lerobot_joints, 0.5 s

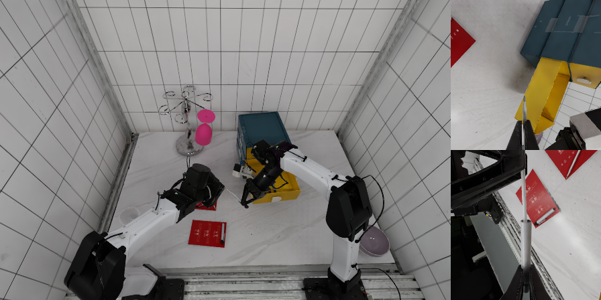R joints 32 113 97 -75 -45 -8, 252 -5 170, -39 59 -71, 49 -52 -70, 9. L joints -31 76 48 -11 9 -84, 313 77 171, 56 -54 -63, 46 -42 78, 2. Camera -125 73 906, 64 -1 -77, -1 -100 1
{"right_j1.pos": 31.9, "right_j2.pos": 112.9, "right_j3.pos": 97.2, "right_j4.pos": -75.0, "right_j5.pos": -45.0, "right_j6.pos": -8.5, "right_grip.pos": 10, "left_j1.pos": -31.4, "left_j2.pos": 75.6, "left_j3.pos": 47.5, "left_j4.pos": -11.2, "left_j5.pos": 9.2, "left_j6.pos": -83.6, "left_grip.pos": 2}

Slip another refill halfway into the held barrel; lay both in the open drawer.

{"right_j1.pos": 31.9, "right_j2.pos": 112.9, "right_j3.pos": 97.2, "right_j4.pos": -75.0, "right_j5.pos": -45.0, "right_j6.pos": -8.5, "right_grip.pos": 0, "left_j1.pos": -33.9, "left_j2.pos": 75.8, "left_j3.pos": 48.2, "left_j4.pos": -11.9, "left_j5.pos": 8.5, "left_j6.pos": -83.5, "left_grip.pos": 0}
